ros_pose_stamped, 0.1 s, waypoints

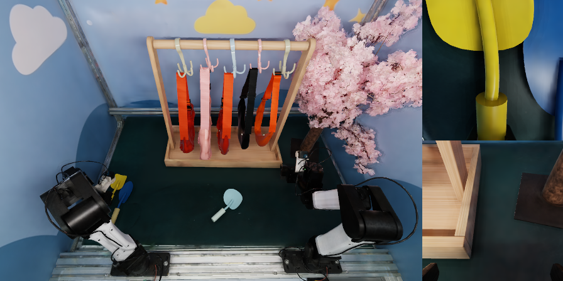R 375 -324 70, 88 -2 -47, -3 -100 -1, 96. L 233 502 15, 17 -4 -99, -22 -98 0, 20. Camera -129 62 870, 64 -1 -77, -1 -100 1
right_pose: {position: {x: 0.3746, y: -0.3239, z: 0.0695}, orientation: {x: 0.859, y: -0.013, z: 0.512, w: 0.004}}
right_gripper: {position: 0.0957}
left_pose: {position: {x: 0.2333, y: 0.5022, z: 0.0149}, orientation: {x: 0.990, y: -0.108, z: 0.085, w: 0.010}}
left_gripper: {position: 0.0204}

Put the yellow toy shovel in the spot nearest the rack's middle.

right_pose: {position: {x: 0.3747, y: -0.3239, z: 0.0697}, orientation: {x: 0.858, y: -0.013, z: 0.513, w: 0.004}}
left_pose: {position: {x: 0.2337, y: 0.5016, z: 0.0239}, orientation: {x: 0.990, y: -0.110, z: 0.086, w: 0.010}}
left_gripper: {position: 0.0000}
